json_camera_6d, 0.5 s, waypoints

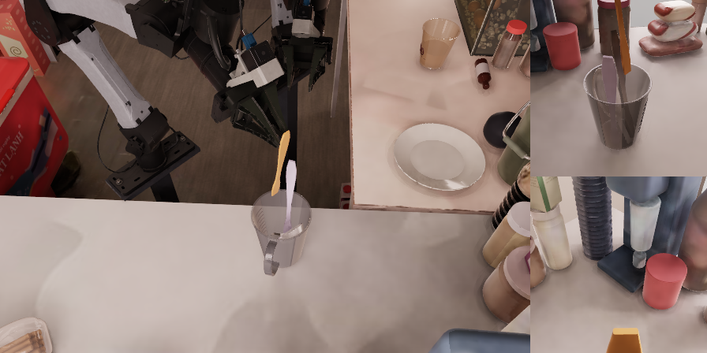R 19 -56 623, 61 77 -18, -77 52 -37, 16. L 64 -170 823, -17 91 -38, -98 -13 15, 35. Camera 777, -4 -62 -79
{"right": {"position": [0.019, -0.056, 0.623], "rotation": [0.189, -0.362, -0.913, -0.772, 0.519, -0.366], "gripper": 0.016}, "left": {"position": [0.064, -0.170, 0.823], "rotation": [-0.089, -0.396, -0.914, -0.981, -0.126, 0.150], "gripper": 0.035}}

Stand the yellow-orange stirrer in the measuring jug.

{"right": {"position": [0.022, -0.012, 0.678], "rotation": [0.212, -0.349, -0.913, -0.773, 0.512, -0.375], "gripper": 0.000}, "left": {"position": [0.064, -0.170, 0.823], "rotation": [-0.088, -0.397, -0.914, -0.981, -0.125, 0.149], "gripper": 0.036}}
